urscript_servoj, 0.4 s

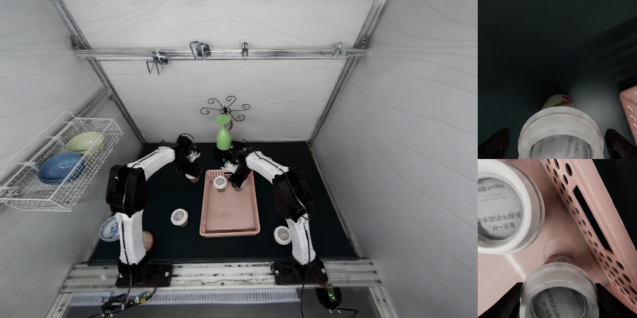R joints 28 124 100 -55 -7 -29, 394 -61 77, 12 21 -97, 85 -52 -1, 71. L joints -14 124 100 -53 2 11, 457 191 68, 21 -10 -97, -41 -91 0, 94. Camera -66 -60 794, 65 -1 -76, -1 -100 0
servoj([0.4918, 2.1669, 1.7523, -0.9517, -0.1292, -0.5000]) # right
rq_move(63) # right
servoj([-0.2362, 2.1685, 1.7434, -0.9221, 0.0408, 0.1860]) # left
rq_move(3) # left

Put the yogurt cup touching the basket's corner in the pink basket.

rq_move(23) # right
rq_move(26) # left
